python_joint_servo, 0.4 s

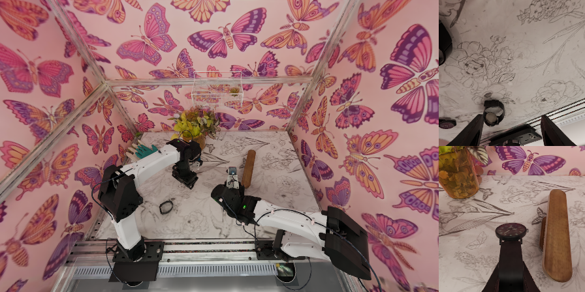R joints 60 75 39 -13 50 40, 260 -103 158, 87 -1 -48, 0 -100 0, 20. L joints -34 111 92 -81 3 3, 265 117 118, -17 5 -98, -59 -80 6, 65. Camera -53 -51 798, 64 0 -77, -1 -100 -1
right.servo_j([1.052, 1.302, 0.681, -0.227, 0.874, 0.703])
right.gripper.move(0.020)
left.servo_j([-0.598, 1.943, 1.608, -1.408, 0.047, 0.059])
left.gripper.move(0.065)

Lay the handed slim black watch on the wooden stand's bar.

right.servo_j([0.751, 1.311, 0.650, -0.057, 0.754, 0.515])
right.gripper.move(0.009)
left.servo_j([-0.544, 1.800, 1.423, -1.329, 0.002, 0.756])
left.gripper.move(0.066)
